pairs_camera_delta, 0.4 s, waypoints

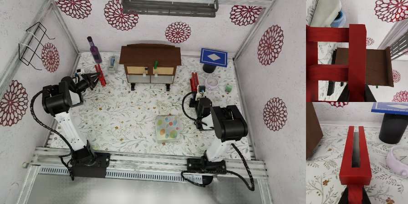R 259 -53 1012, -1 -70 71, 100 0 2, 14. L -333 -164 1023, 73 -59 33, 1 -48 -88, 18. Camera 935, 1 -46 -89

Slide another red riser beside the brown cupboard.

R: position x=+0 y=-5 z=+5 rotation rx=+2.2 ry=+0.1 rz=-1.1 grip=-14 | L: position x=+2 y=+7 z=+7 rotation rx=+0.6 ry=+0.3 rz=+1.6 grip=-13
